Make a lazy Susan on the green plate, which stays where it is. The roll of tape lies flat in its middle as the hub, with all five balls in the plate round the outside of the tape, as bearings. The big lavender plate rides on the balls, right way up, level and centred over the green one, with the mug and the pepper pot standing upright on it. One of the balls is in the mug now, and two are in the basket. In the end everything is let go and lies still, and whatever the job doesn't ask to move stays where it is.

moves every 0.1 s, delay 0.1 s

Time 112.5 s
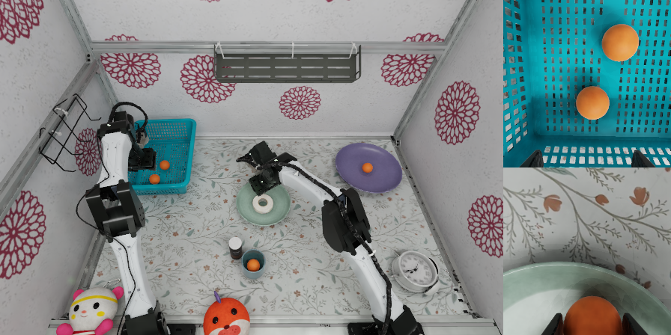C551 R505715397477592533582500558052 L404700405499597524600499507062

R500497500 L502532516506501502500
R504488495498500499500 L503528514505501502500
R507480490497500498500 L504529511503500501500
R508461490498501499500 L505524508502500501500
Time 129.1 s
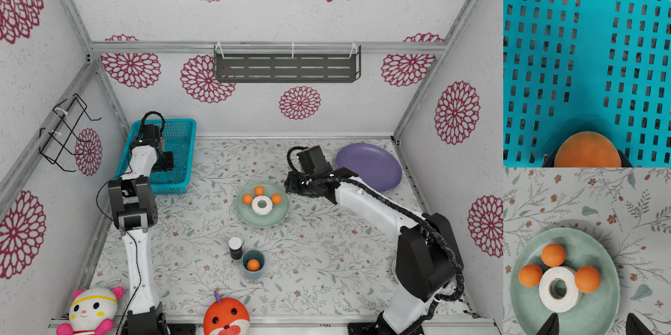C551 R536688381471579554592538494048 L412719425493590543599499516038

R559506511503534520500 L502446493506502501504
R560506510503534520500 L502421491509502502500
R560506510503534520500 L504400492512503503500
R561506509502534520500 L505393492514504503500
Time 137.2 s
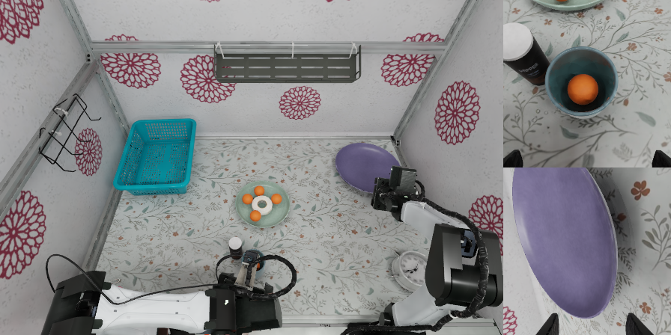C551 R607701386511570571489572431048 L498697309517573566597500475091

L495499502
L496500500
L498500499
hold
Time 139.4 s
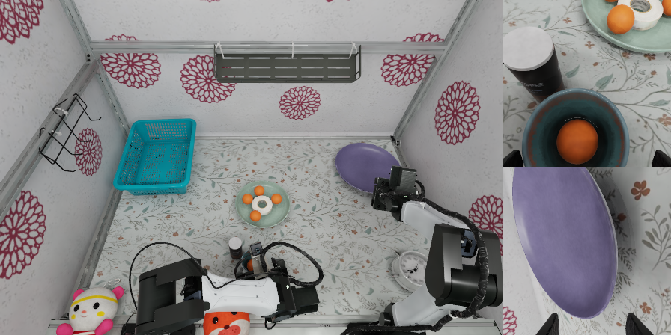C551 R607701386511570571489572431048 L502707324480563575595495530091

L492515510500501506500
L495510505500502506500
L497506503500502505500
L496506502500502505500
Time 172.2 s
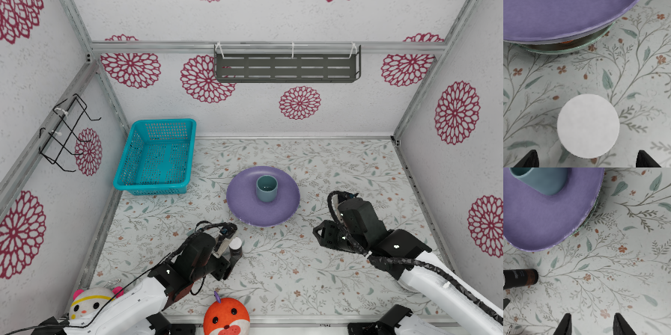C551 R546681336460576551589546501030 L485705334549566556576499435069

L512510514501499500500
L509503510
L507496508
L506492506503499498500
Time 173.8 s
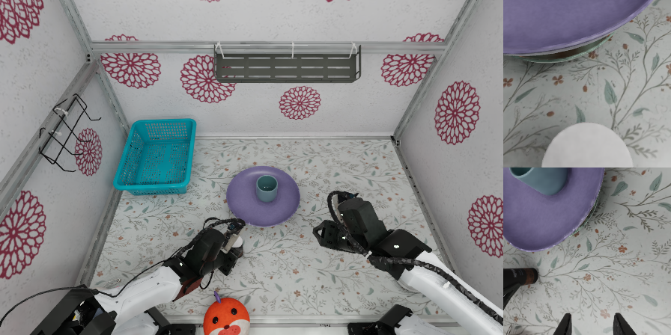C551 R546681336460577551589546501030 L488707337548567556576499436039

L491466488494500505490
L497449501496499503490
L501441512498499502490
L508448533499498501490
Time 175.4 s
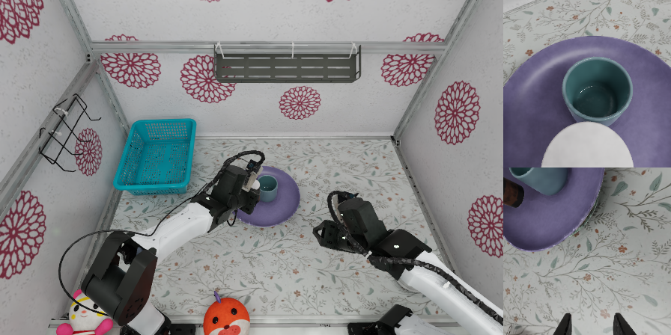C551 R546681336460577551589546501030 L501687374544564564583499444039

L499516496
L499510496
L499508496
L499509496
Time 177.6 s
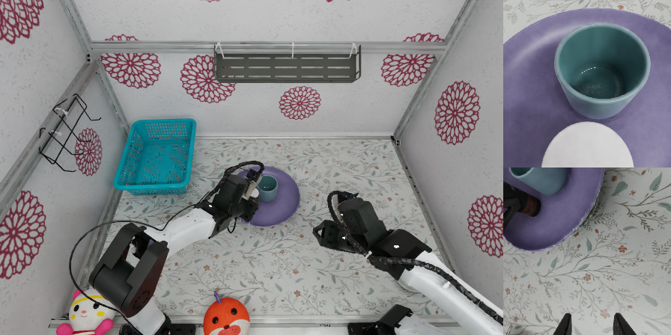C551 R546681336460577551589546501030 L500696373543565563583499444039

hold
hold
hold
L500500500500500500528
L500500500500500500528
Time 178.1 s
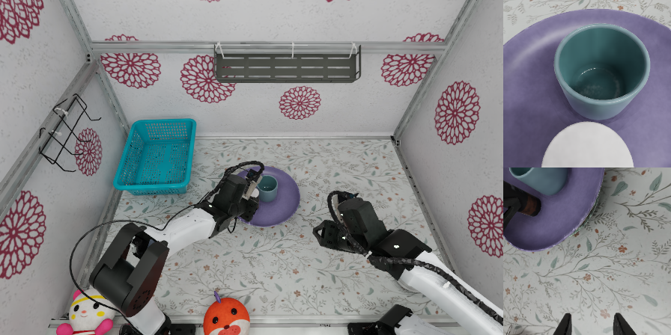C551 R546681336460577551589546501030 L500696373543565563583500444046

L500500500500500500519
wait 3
L493498493497499501500
L487494486496498503500
L478482479497491502500
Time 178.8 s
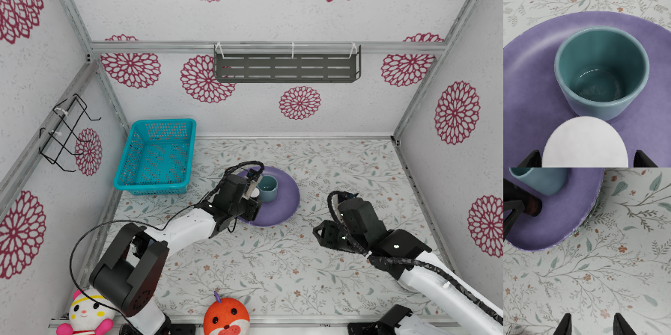C551 R546681336460577551589546501030 L500696373543566562583500444065

L470468475500484501500
L472460466505474499500
L478462457508466498500
L487476448508463498500
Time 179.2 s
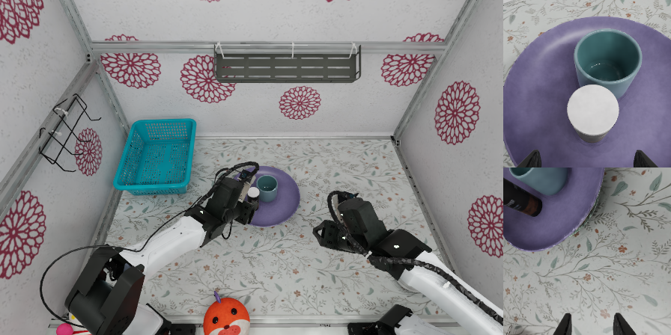C551 R546681336460577551589546501030 L496684363535561571590501455065

L488485448508461498500
L489489450508462499500
L490489451509464499500
L498485461508474499500
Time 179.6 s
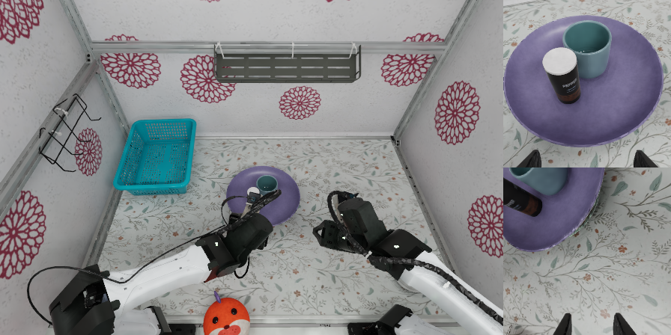C551 R546681336460577551589546501030 L502681342518557580597501477065

L508482471507483498500
L499487487505488500500
L490491496504490502500
L484493502504491503500
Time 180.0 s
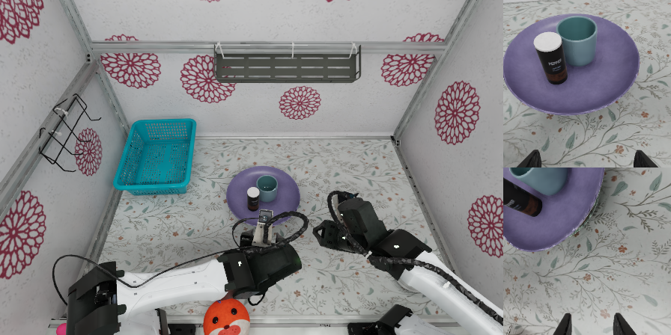C551 R546681336460577551589546501030 L508679334514554583599498485065

L486493503504493503500
L488493503504494503500
L489493503503495503500
L491494503503496503500
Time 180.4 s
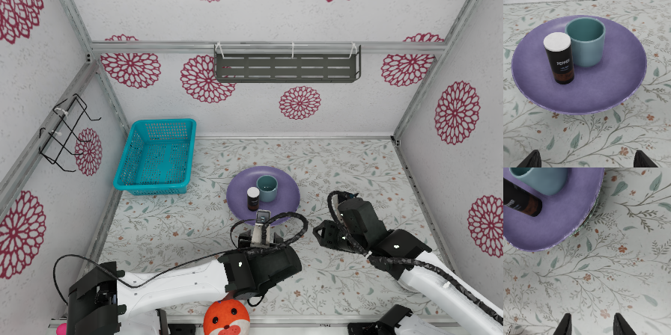C551 R546681336460577551589546501030 L506678335510552585599499489065

L494495502502497502500
L496498500
hold
hold
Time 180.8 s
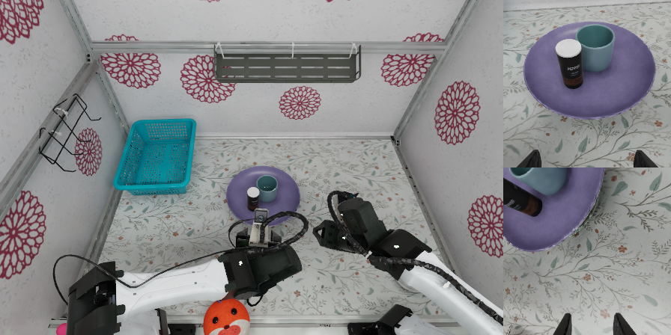C551 R546681336460577551589546501030 L504677335506551586600501492065

hold
hold
hold
hold
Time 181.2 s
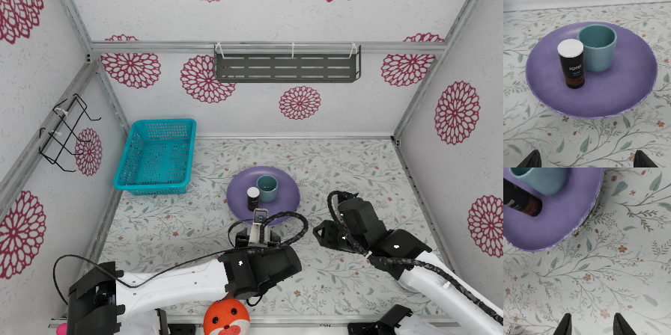C551 R546681336460577551589546501030 L504677335506551586600502492065

hold
hold
hold
hold
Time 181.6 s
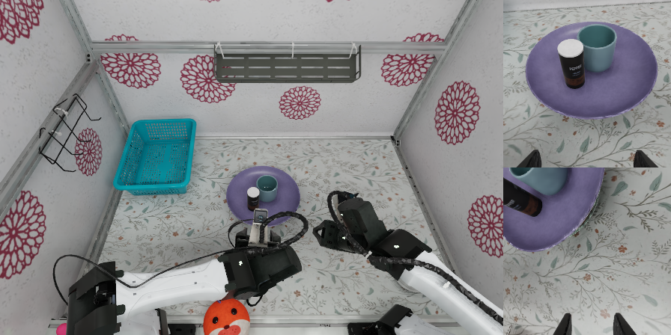C551 R546681336460577551589546501030 L504677335506551586600502492065

hold
hold
hold
hold
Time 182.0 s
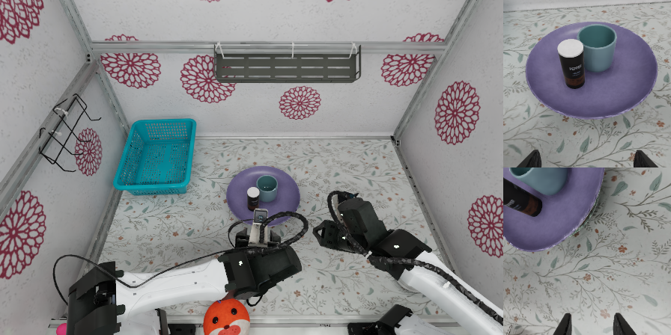C551 R546681336460577551589546501030 L504677335506551586600502492065

done
